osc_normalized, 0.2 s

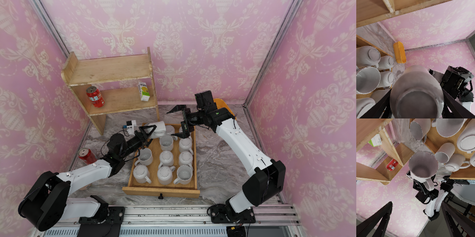R 307 -25 328, 14 88 -46, -77 -20 -61, 95. L 324 68 244, 67 -74 -4, -12 -16 98, 74. Camera -125 -55 890, 63 0 -77, 0 -100 -1

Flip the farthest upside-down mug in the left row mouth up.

[-0.005, 0.009, -0.014, -0.001, 0.014, 0.002, -1.00, -0.013, -0.014, -0.034, -0.032, 0.016, -0.014, -0.30]
